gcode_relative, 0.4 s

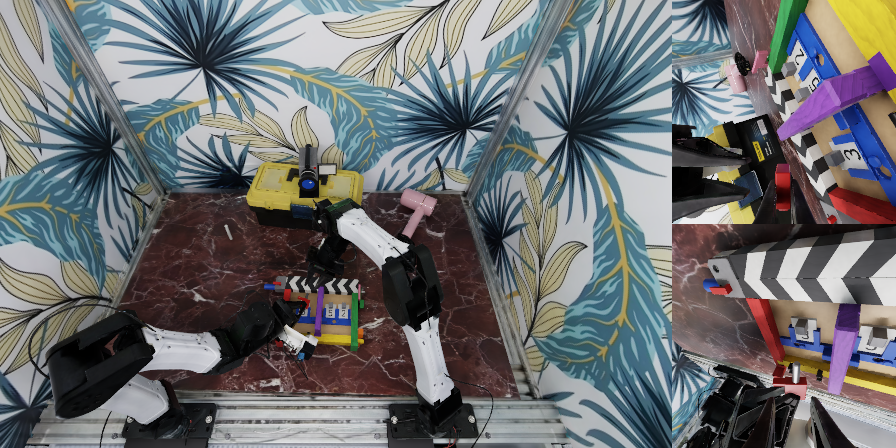R 304 -12 115, -35 44 -83, -22 -90 -38, 23. L 251 14 88, 66 -61 -44, -21 41 -89, 9. Camera -109 -63 898, 62 -1 -79, 0 -100 2

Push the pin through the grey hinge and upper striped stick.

T1 G91 G1 X4.1 Y-5.0 Z9.2 A0.0 B0.0 C0.0 S23.2
T2 G91 G1 X0.0 Y0.0 Z0.0 A0.1 B-0.1 C-0.1 S0.0
